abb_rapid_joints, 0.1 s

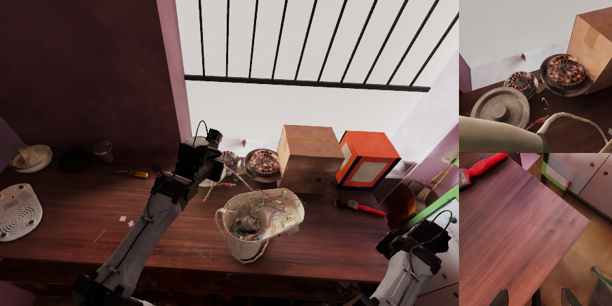R joints -53 68 57 -45 -1 0, 188 -493 191, 34 -44 -83, -79 -62 0, 45. L joints -23 85 90 -34 0 1, 412 81 366, 81 -34 -48, -39 -92 -2, 7. Camera -77 49 907, 69 -2 -72, 1 -100 3
T_ROB_R: MoveAbsJ [-52.6,67.9,56.5,-44.8,-0.5,-0.3], vmax, fine, tool0;
T_ROB_R: g_MoveTo 45.1;
T_ROB_L: MoveAbsJ [-22.5,84.5,89.6,-33.6,0.0,1.4], vmax, fine, tool0;
T_ROB_L: g_MoveTo 6.7;

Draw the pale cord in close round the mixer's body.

T_ROB_R: g_MoveTo 45.9;
T_ROB_L: MoveAbsJ [-14.9,77.1,83.2,-37.8,0.1,9.3], vmax, fine, tool0;
T_ROB_L: g_MoveTo 0.0;
